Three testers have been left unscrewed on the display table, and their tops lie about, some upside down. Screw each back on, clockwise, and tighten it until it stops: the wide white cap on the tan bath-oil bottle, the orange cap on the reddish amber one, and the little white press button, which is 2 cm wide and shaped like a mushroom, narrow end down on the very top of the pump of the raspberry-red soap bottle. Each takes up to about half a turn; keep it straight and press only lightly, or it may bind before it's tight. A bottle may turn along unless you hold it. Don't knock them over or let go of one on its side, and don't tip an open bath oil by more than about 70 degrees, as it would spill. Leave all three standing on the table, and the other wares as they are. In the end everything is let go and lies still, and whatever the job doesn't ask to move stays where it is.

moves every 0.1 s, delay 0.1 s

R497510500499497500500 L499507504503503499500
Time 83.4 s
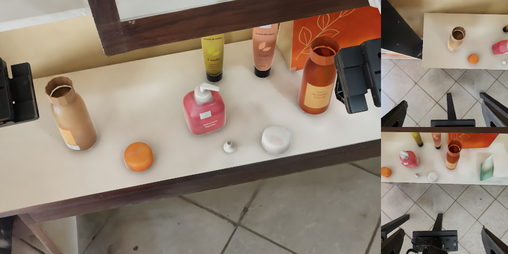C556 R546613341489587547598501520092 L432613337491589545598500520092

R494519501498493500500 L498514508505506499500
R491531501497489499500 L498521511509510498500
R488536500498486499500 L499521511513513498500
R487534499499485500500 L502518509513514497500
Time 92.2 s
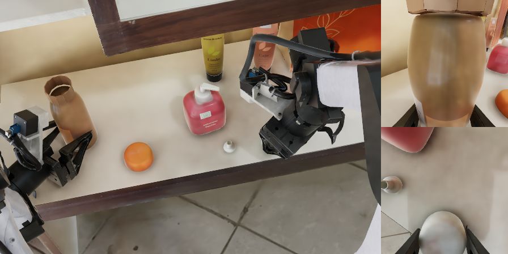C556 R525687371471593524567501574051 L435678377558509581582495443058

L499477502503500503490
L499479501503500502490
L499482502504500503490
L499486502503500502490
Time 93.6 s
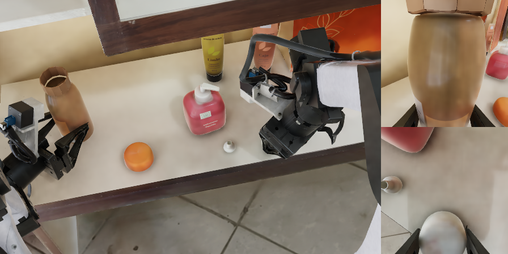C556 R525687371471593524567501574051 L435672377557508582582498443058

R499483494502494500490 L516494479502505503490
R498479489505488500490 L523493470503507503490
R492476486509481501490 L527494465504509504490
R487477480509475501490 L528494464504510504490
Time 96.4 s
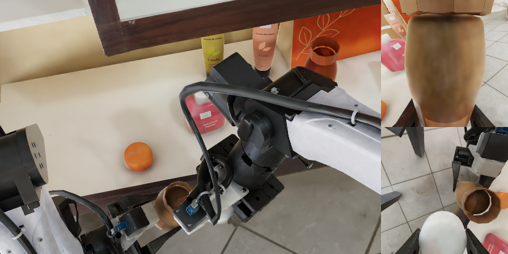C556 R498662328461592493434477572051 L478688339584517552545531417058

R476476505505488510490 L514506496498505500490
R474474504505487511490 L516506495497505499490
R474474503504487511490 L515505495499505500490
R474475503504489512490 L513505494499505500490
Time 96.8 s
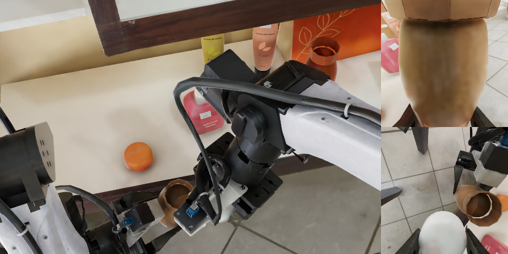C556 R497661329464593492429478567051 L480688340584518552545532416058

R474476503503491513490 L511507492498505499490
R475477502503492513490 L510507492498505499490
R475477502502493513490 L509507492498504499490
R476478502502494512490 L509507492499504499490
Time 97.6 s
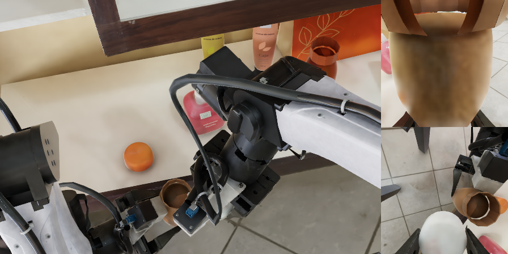C556 R496660329462592492427475563051 L481688340584519551544530416058

R484484502501496509490 L506503493501504499490
R494492501501498504490 L503504494
R498497502 L503504495498502498490
R500499502 L502501497
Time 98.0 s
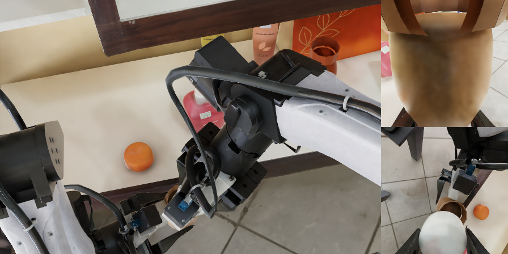C556 R491655329454588491427468560051 L483689339585519549541532415058

R501500502 L501500498
R501500502
R501500502
R501500502
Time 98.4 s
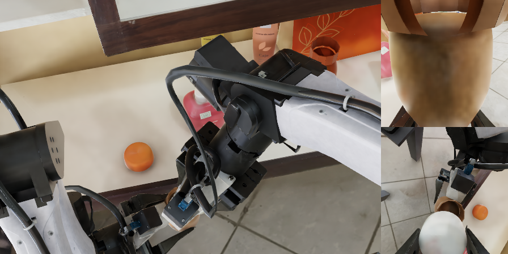C556 R490655329454588491427468560051 L483689339586518548541532414058

R501500502
R501501501
R501501501
hold
hold
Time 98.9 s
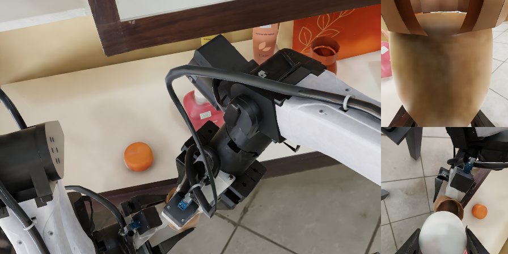C556 R490655329454588492427467560051 L483689339586518548541531414058

hold
L492497496499497498490
L484493492498495496490
L473479489497491493490
L466462490501488492490
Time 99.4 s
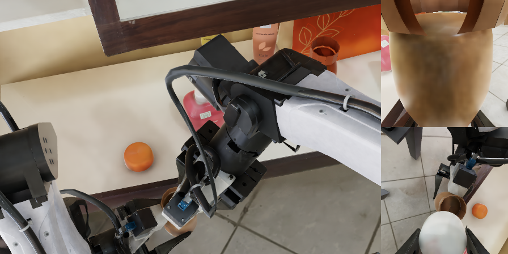C556 R491655330454588492427467560051 L481689336585519550545522414058

L465449503506489494490
L467449511505491494490
L468459519503492495490
L465468527502492496490
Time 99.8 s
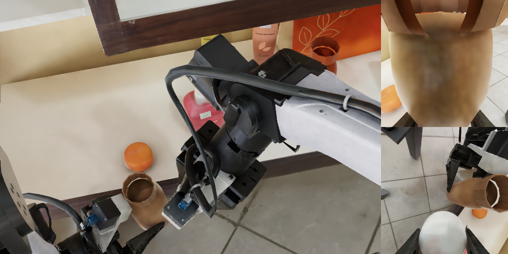C556 R491655330454588492427467560051 L470677336579513560558517421058

L465475529499492495490
L463481531497492496490
L462486533496492496490
L460489535496491497490
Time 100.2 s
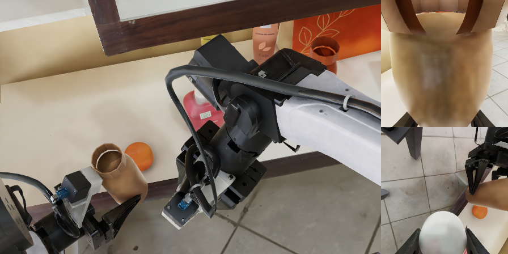C556 R491655330454588492427467560051 L460671345574510566565513425058

L470494526497493498490
L471499528495492499490
L470501533494491500490
L467502537494490501490
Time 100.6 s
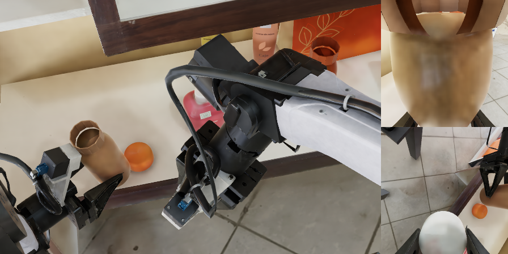C556 R491655330454588492427467560051 L453670353572511569569508428058

L466505539492489501490
L466508540492489501490
L466508540493489502490
L473506533494490502490
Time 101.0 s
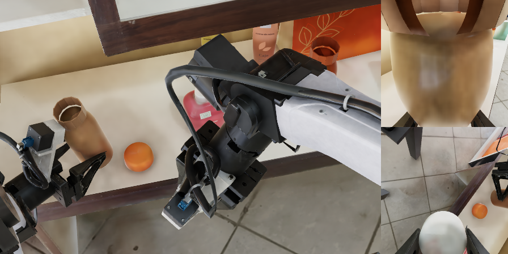C556 R491655330454588492427467560051 L444672364566517574574502433058

L478505529495491502490
L480504526495492502490
L481503525496493502490
L482501522497493502490
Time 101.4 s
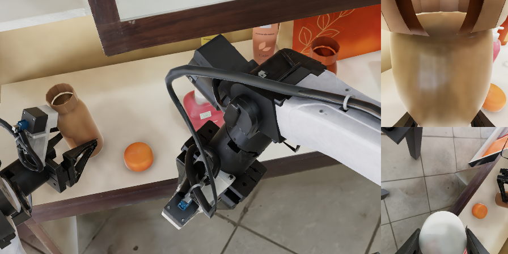C556 R491655330454588492427467560051 L439675371561522576579498438058

L484500520498494502490
L487499516498495502490
L490501513499496502490
L492502511501497502490
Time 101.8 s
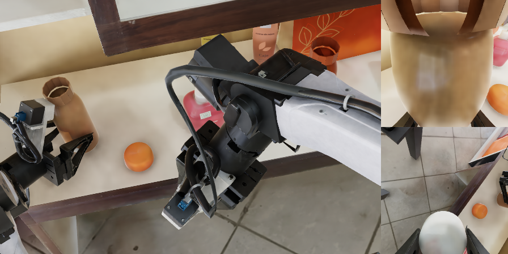C556 R491655330454588492427467560051 L436677375558525578581496441058

L493503509501498502490
L493501509501498502490
L493501509502498502490
L493502508501498502490
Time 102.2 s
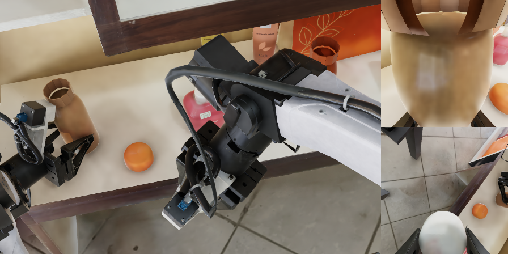C556 R491655330454589492427467560051 L436678375558525578581496441058

L493503508501498502490
L493502508500497502490
L493502507500497502490
L493502507500497502490
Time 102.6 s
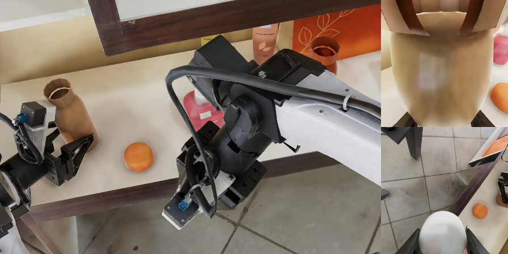C556 R491655330454589492427467560051 L436678375558524578581497441058

L493502507500497502490
L493502507499497502490
L493502507499497501490
L494502505499497501490
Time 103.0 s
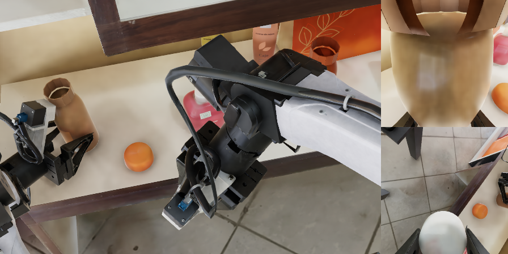C556 R491655330454589492427467560051 L436678376558524578581498441058

L496502503
L497502502
L498502501
L498502501
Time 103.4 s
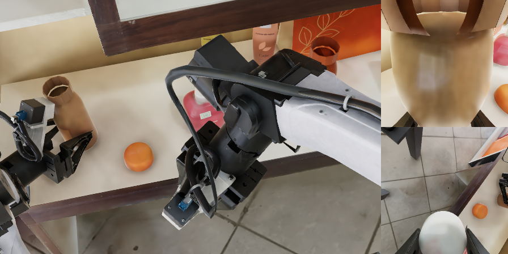C556 R491655330454589492427467560051 L435678377557524578581497442058

L498502501
L498502500
L498502500500499501527
L498501500500499501527
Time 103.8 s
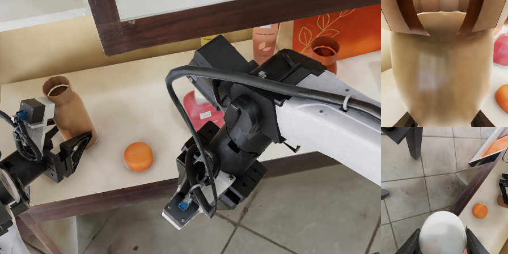C556 R491655329454589492427467560051 L435678377557524579581498442060

L499501500500499501522
L503495499
L504494498502503499500
L504494498502503499500
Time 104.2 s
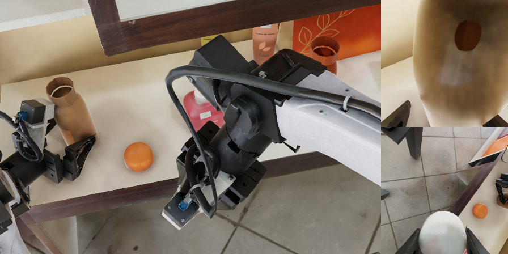C556 R491655329454589492427467560051 L434681378553527580584498445083

L504494497505503497500
L502494496508503495500
L504501494507502491500
L506509490503502487500
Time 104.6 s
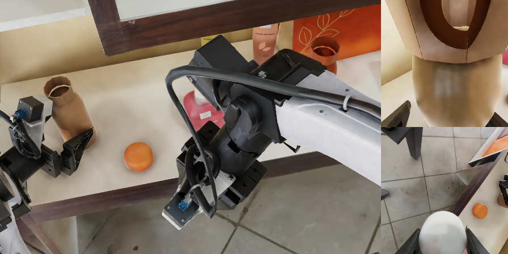C556 R491655330454589492427467560051 L433676380555518582582508443083

L504512489499501486500
L503512489498501486500
L502511490496500488500
L502511491493500489500
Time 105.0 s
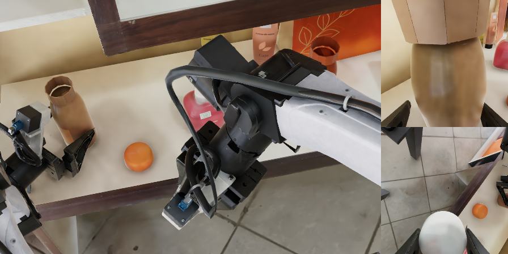C556 R491655330454589492427467560051 L434676379557507582581509443083

L501508492493499492500
L500507493495499495500
L500507493496499497500
L500506493497499497500
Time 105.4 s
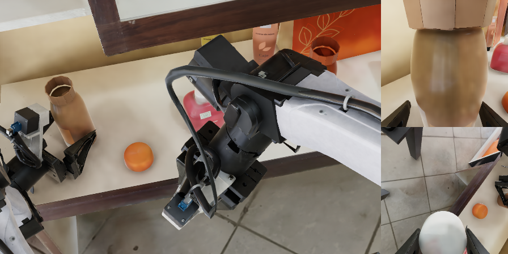C556 R491655330454589492427467560051 L435677378557507582582503442083

L500505495497500498500
L500503497
L500501499
hold
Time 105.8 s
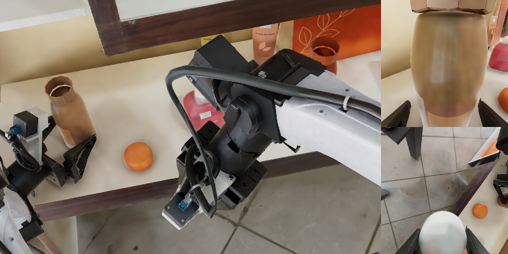C556 R491655330454589492427467560051 L434679377557508582582499443083

hold
hold
hold
hold
hold
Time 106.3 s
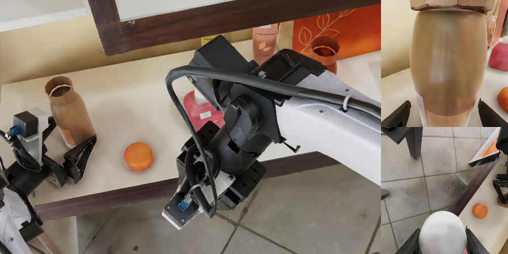C556 R491655330454589492427467560051 L435679377558508581582498442083

L501498502501500501491
L503498504501500501491
L503498504501500500460
L502498504501500500460
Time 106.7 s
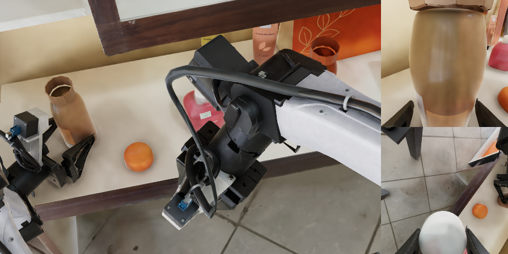C556 R491655330454589492427467560051 L435679377558508581582499442067

L501498504501499500460
L501499503501499500460
L501499503500499500460
L501486502
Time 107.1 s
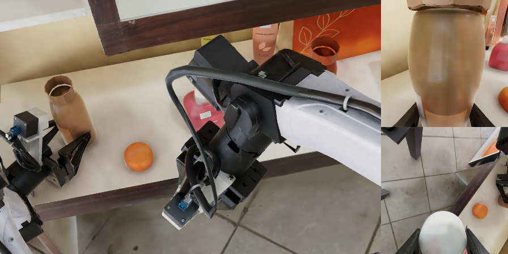C556 R491655330454589492427467560051 L434678377557508581582500442058

L500473501
L500471501
L499475503504500502490
L500486502
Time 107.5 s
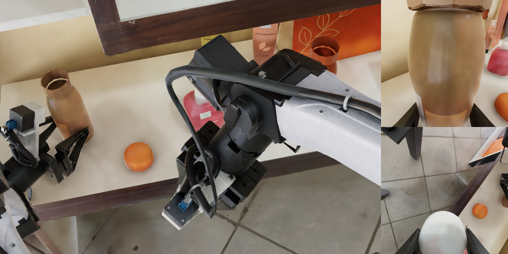C556 R491655330454589492427467560051 L434674377557509582582498443058

L500492502
L500492502
L500492502
L500492501
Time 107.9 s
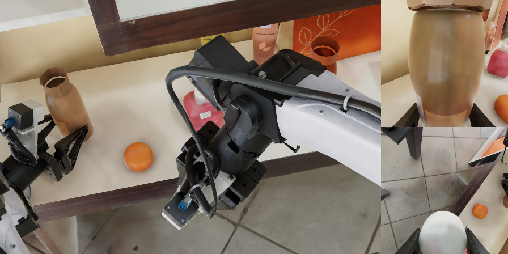C556 R491655330454589492427467560051 L434674377557509582582497443058

L500492501
L500493501
L501496501
hold
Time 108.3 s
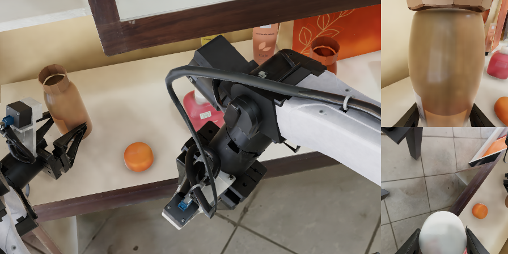C556 R491655330454589492427467560051 L434672377557508582582499443058

hold
hold
L508500490501503501490
L515499480502505502490
L522498470503507503490
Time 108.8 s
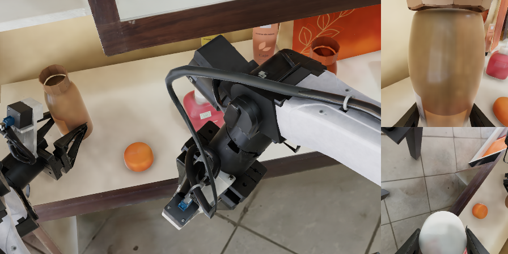C556 R491655329454589492427467560051 L435672376557508582582499443058

L526496465504509503490
L528495463504510504490
L522496471503509503490
L521497471504509504490
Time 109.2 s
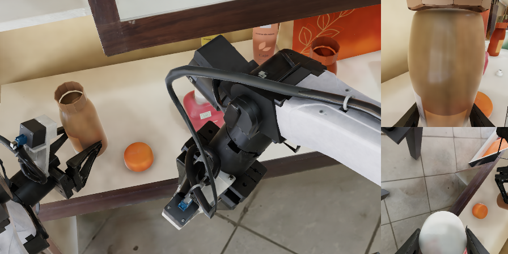C556 R491655329454589492427467560051 L444670366563507578578502437058

L523500467503509503490
L524502464503509503490
L526502465504509504490
L528502465505508504490
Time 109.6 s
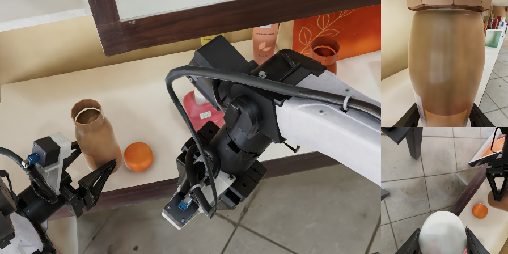C556 R491655329454589492427467560051 L451669356568507573572504431058

L525502469505508504490
L528506470504508504490
L530508470505509505490
L524508477504508504490
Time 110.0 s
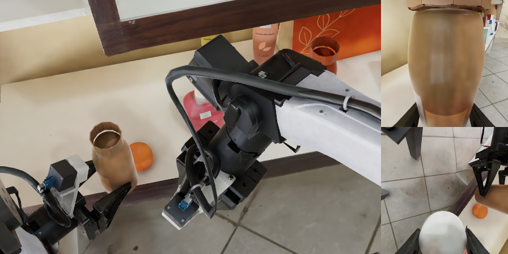C556 R491655329454589492427467560051 L459669346572508569569508428058

L522513479504508504490
L522517478505508504490
L523525477504508504490
L522531479503509502490
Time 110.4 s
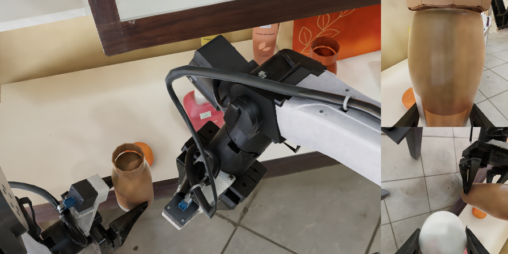C556 R491655329454589492427467560051 L465673340575509565564513424058

L520533484503509503490
L519531486504509503490
L519528492505510505490
L519527497505510506490
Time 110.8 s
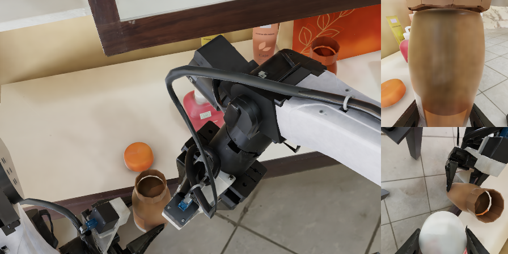C556 R491655329454589492427467560051 L471683336579512560558515420058

L513518499505507505490
L512516500504506504490
L513514501502506504490
L512514500500505502490
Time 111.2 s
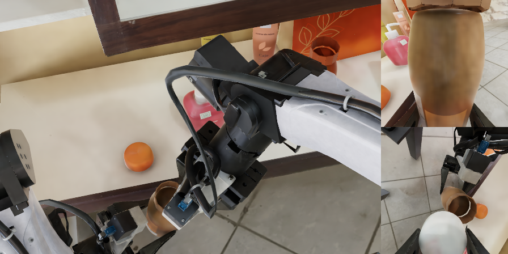C556 R491655329454589492427467560051 L476687336583514554550524417058

L511511501500504502490
L511510501499504502490
L511509501498504501490
L508508501498503500490
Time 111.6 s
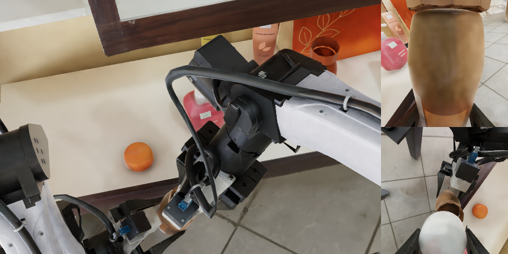C556 R491655329454589492427467560051 L480689337584517551545530416058

L506505501498502500490
L507504501498502499490
L508503501499503500490
L508503501497502499490
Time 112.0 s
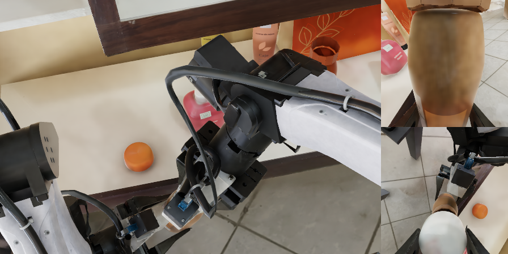C556 R491655329454589492427467560051 L482689338585518550543533416058

L505504500497502498490
L502503500497501498490
L501503499498501498490
L501503499
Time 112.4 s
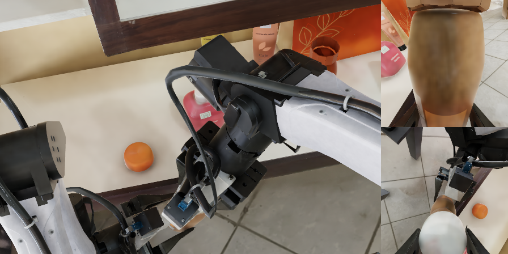C556 R491655329454589492427467560051 L483689339585519549542533415058

L501503499498501498490
L501503498498502498490
L502503498498502498490
L502503497
